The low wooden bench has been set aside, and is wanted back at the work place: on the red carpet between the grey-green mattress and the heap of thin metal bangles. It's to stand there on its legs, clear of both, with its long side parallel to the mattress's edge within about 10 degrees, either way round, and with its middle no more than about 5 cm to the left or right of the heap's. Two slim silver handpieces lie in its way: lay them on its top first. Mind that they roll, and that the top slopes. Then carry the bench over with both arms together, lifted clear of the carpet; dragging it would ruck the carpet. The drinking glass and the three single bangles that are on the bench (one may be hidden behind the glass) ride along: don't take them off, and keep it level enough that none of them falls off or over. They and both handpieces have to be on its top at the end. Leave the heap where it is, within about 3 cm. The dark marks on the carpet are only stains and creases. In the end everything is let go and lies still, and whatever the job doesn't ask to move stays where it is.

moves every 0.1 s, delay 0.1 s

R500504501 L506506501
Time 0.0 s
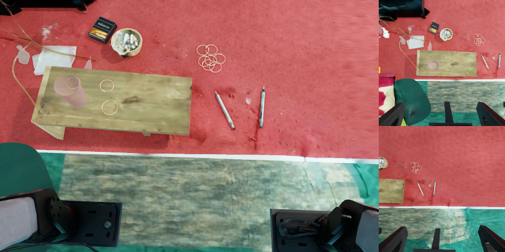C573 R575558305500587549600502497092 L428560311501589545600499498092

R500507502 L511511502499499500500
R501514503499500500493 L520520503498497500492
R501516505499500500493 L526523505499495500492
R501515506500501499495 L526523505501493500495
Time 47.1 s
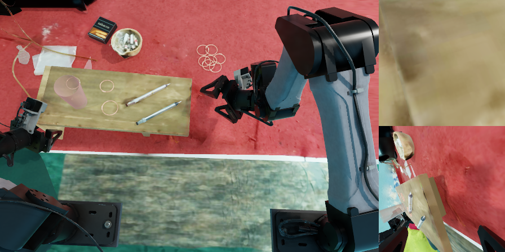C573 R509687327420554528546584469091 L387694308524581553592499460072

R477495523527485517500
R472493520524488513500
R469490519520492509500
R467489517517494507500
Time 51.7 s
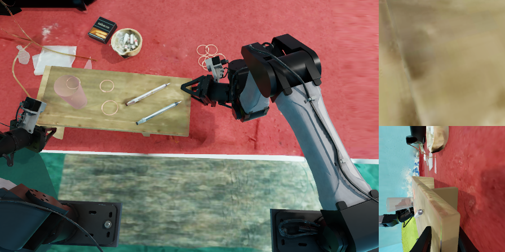C573 R490690337409531526531595497030 L387694308523582553593498462031

R502503501500501498470
R502502502 L501497501502502501490
R502500504502501498490 L501495502503503501490
R502495507504501498490 L501490506505504500490
R502490510506501498490 L501484510507506500490
R502483513509501498490 L502475514509507500490
R502475516511501498490 L502467517511508500490
R503467518512501498490 L502458519512509500490
R502458520513501498490 L502449520513509500490
R500450523515501499490 L501441522515509500490
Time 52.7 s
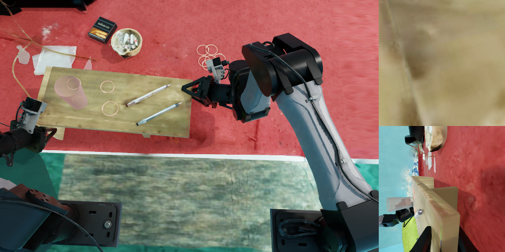C573 R491689335409533525532594494030 L387694307524583550592496462031

R498444526517501499490 L500435526517509500490
R500446528518501499490 L501437527518509501490
R503448528518501499490 L504440527518510501490
R511455527518501499490 L512446526518510500490
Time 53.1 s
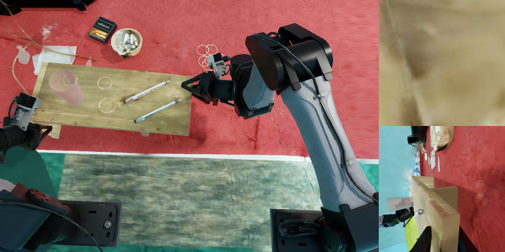C573 R491681336409533525532594494030 L387685307524583551592496462031

R518460525518500499490 L521452525517510500490
R530465525518500499490 L532457525517510500490
R537468525518500498490 L540461525517509500490
R541468526519500498490 L544464526518509501490
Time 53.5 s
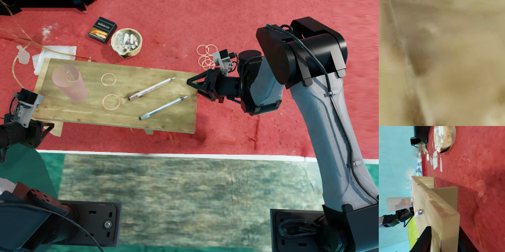C573 R498679336409532525531595492030 L395682307525583550592495462031

R542468527520500498490 L545465527518509501490
R542467528520500498490 L544465529519509501490
R543466528520499497490 L544466528519508501490
R544466529520499497490 L546467527519508500490
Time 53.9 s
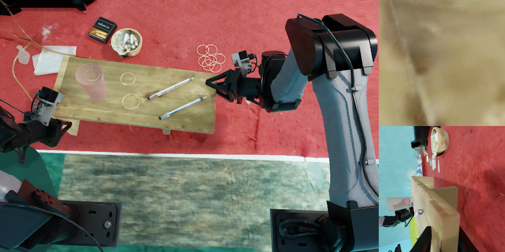C573 R512680336409531526530595491030 L408681308525583549592496461031

R544466529520499497490 L547467526518508500490
R544467528519499497490 L547469526518508500490
R545468529519499496490 L548470525517507500490
R545468530519498496490 L549472524517507499490
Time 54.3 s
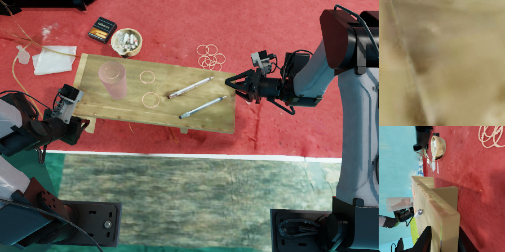C573 R526679336409530527529595492030 L422679310524583550591498459031

R546468532519498496490 L549474523517506499490
R547469530518498495490 L550476521516506498490
R547469528517497495490 L551476518515506498490
R548471525516497494490 L552476517515506498490
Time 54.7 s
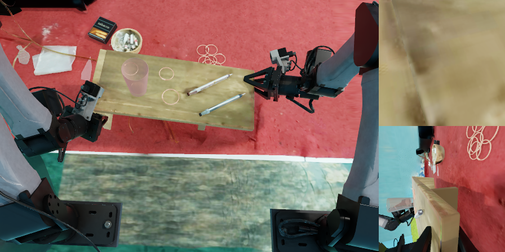C573 R539678338409529529528596494030 L435679312524582552592499460031

R548472523516497494490 L552475517515507499490
R546477518515497495490 L550477516515507500490
R543483514514497496490 L546479513514508501490
R535493510512497496490 L538485510513508501490
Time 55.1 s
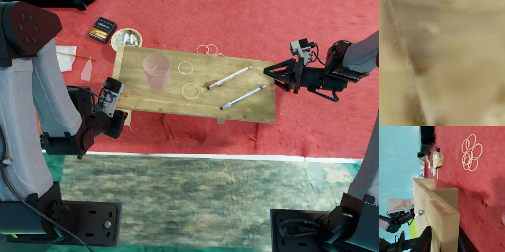C573 R553674343409529530530595498030 L449678315524580555592498462031

R529498508511497496490 L531489509512508501490
R520501509512497496490 L522493511513509501490
R515501513514497497490 L517494517515509501490
R511500515515498497490 L513494521516510502490
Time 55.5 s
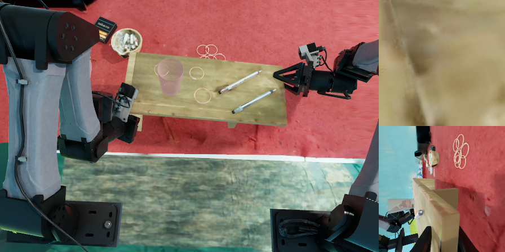C573 R558680341409531527531595494030 L455683311524582551593496463031

R510499516516498497490 L511493522516510502490
R510497516516499497490 L510492522516509502490
R509497516516499497490 L510491521515509502490
R509497515515499498490 L510491520515508502490
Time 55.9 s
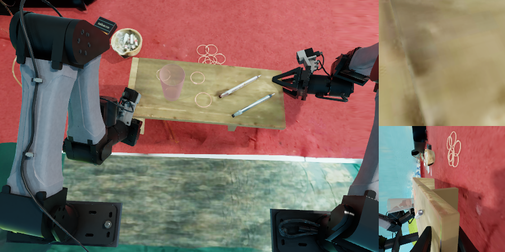C573 R559685340409532526531595493030 L455689310524583551593496463031

R509497515514499498490 L509490520514508502490
R509497515514499498490 L509491519514507502490
R509496514513499498490 L509491518513507502490
R509496513512499498490 L509492517512506502490
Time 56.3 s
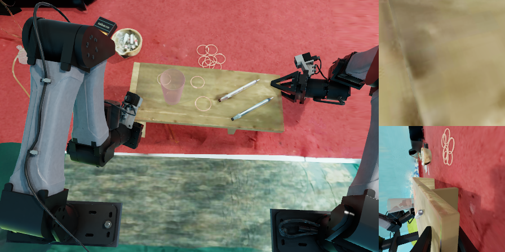C573 R559689339409532526532595492030 L455693309523584549593496464031

R508496512511499499490 L509491517512506502490
R508496510509499499490 L509492515510505501490
R507498508507499499490 L508493512508505501490
R506499505506499499490 L507494509507505501490
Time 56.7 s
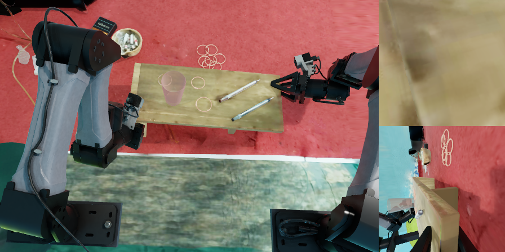C573 R559690340409531526531595495030 L456695310522583551593497464031

R506502502504500498490 L506496506505504501490
R505502502504500498490 L506496505505504501490
R505503501504500498490 L505498504504504502490
R505504500503500498490 L505499502503504502490
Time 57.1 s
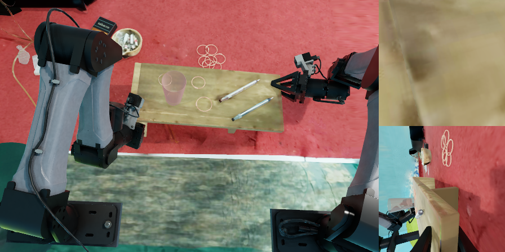C573 R559690340409531526531595495030 L456695310522583552594497465031

R505504500503500498490 L505499501503504502490
R505504500503500498490 L505499501503505502490
R505504500503500498490 L505499501503505502490
R505504500503500498490 L505499501503505502490
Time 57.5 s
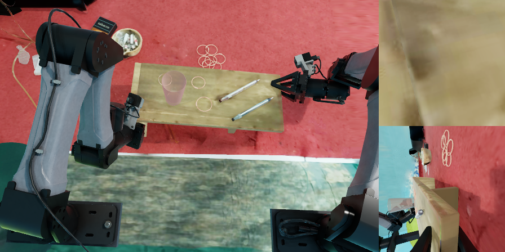C573 R559690340409531526531595495030 L456695310522583552594497466030

R505504500503500498490 L505499501503505502490
R504504500 L505499501503505502490
R504503500 L505499501502505502490
R504503500 L505499501502505502490
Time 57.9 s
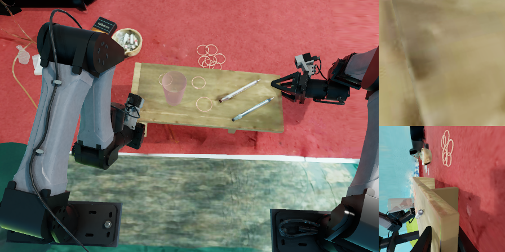C573 R559690340409531526531595495030 L456695310521582552594498466030

R504503500 L504499501502505502490
R504503500 L505499501502505502490
R504503500 L505499501502505501490
R504503500 L504499501502505502490
R504503501 L505499501502505502490
R503502501 L505499501502505501490
R503502501 L504499501502505501490
R503502501 L504500500502505501490
R503502501 L504500500502505501490
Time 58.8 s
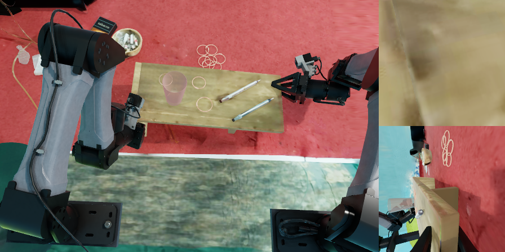C573 R560690340409531526531595496033 L456695310521582553594498466034

R503502501501499499540 L504499500502505501540
R503502501501499499540 L504499500502505501540
R502501501500500499540 L504499501502505501532
R495494497495502505515 L503497503502504501500
R491491496493502507510 L502497502502503501500
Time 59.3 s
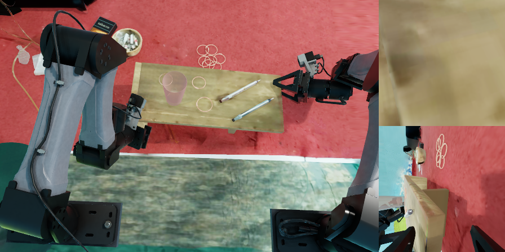C573 R563694341411537527540592505079 L457695310522582553593498463069

R490489495491502509500 L501497502502502501500
R489489494490503509500 L501497502
R489488495490503510500 L501497502
R489488495490503510500 L501497502
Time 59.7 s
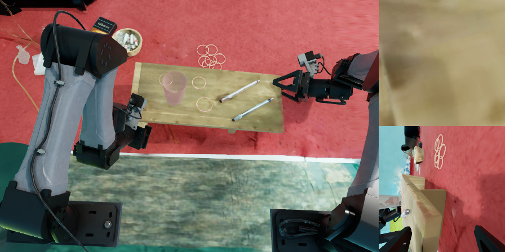C573 R563694341411538527541591507082 L457695310523582552593498463069

R493486494489503510500 L499494500
R498484492489503510500 L498490498
R509480489489503510500 L495481492
R518476486488504511500 L492472486
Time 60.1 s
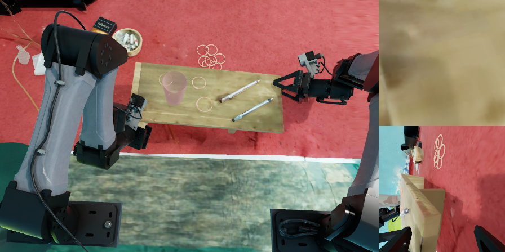C573 R566694342412538527542590509082 L457695308522583551593498462069

R522469482487504512500 L491460486503502500500
R520462478486503513500 L493450495507502499500
R513452478485502514500 L494444503510501499500
R507443480485501514500 L495443503510501499500
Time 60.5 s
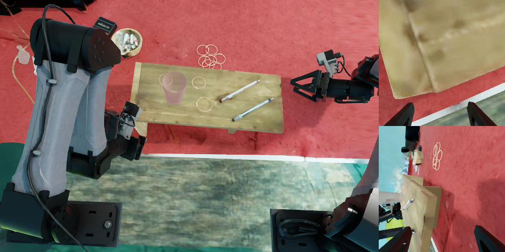C573 R578689339413539530543590510082 L454686299522586547592497462069

R500443486486501513500 L497452505509502499500
R499441494488502512500 L497461507508501499500
R497446501489502511500 L499475508507501499500
R495454503489503511500 L499483505505501500500
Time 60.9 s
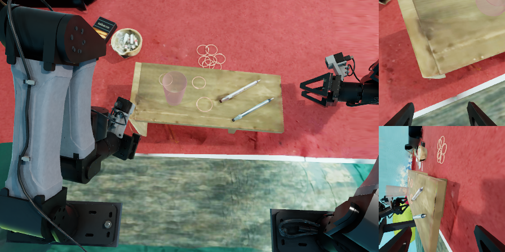C573 R580683334411538527541591508082 L453676299523583551592498462069

R493462502489504511500 L498488503504501500500
R494465502489504511500 L498489503504501500500
R494465503489504511500 L498488504504501500500
R494465503489504511500 L498488504504501500500
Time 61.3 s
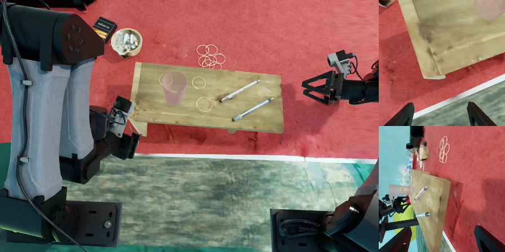C573 R580682334411537526541591508082 L453676299523583550592498461069

R494465504489505510500 L499489504504501500500
R495466505490505510500 L498489504504500500500
R495466505490505510500 L498489504504500500500
R495466505490505510500 L498489504504500500500
R495466505490505510500 L498489504504500500500
R495466505490505510500 L498489504504500500500
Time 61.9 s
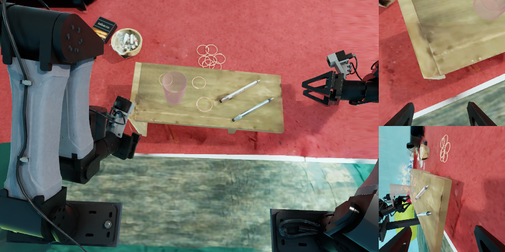C573 R580682334411537525540591507082 L453676299523583550592498461069

R495466505490505510500 L499489505505501500500
R495466506490505510500 L500490507505501500500
R495468505490505510500 L501493507504501500500
R494473503491505510500 L501495505
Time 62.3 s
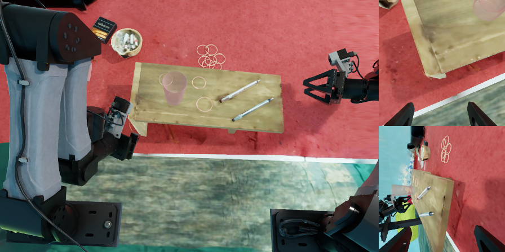C573 R581679335411537526540591507082 L453674299523583551592499461069

R493479501491504510500 L501496504
R492481499491504510500 L501496504
R492481500491504509500 L501496504
R493482501491504509500 L501496503
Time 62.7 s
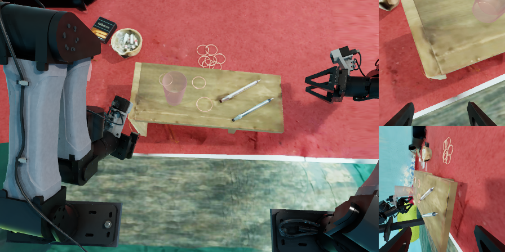C573 R580678335411537526539592506082 L453674300523582552592499461069

R493482501492504509500 L501497502
R493482501492504508500 L501498502
R493482501492504508500 L501498502
R493482501492504508500 L501497502
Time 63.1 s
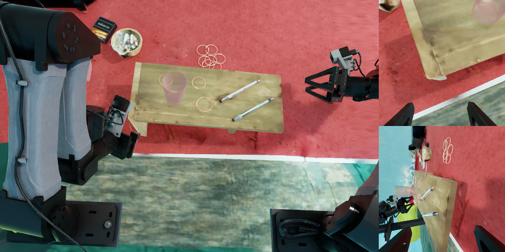C573 R580678334410536525539592504082 L453673300523582552592499461069

R494482502493504508500 L500498502
R494482503494503508500 L501498502
R495484502494503507500 L501498502
R496486501494503507500 L501498502
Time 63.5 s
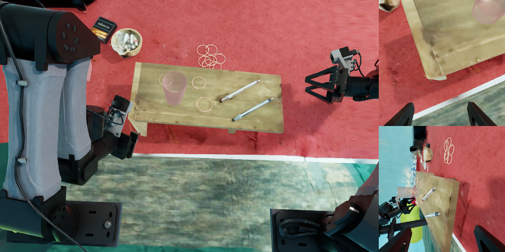C573 R580677334410535526537593502082 L453673300523582552592499461069

R497487502495503506500 L501497502
R496487502495502506500 L501498502
R496487502495502506500 L500498502
R496487502495502506500 L501498502
R497488502496502505500 L501498502
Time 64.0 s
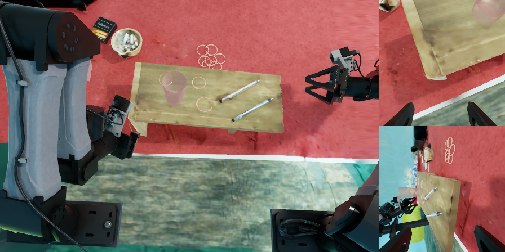C573 R580677334410535526536593502082 L453673300523582552592499461069

R497488502496502505500 L500498502
R497488502496502505500 L500498502
R497488503496502505500 L501498502
R497488503496502505500 L501498502
R497488503496502505500 L500498502
R497488502496502505500 L500498502
R497488503496502505500 L501498502
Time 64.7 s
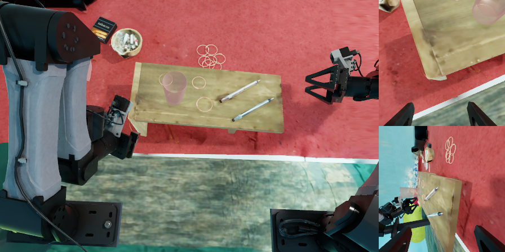C573 R580676334410534526536593501082 L453673300523582552592499461069

done
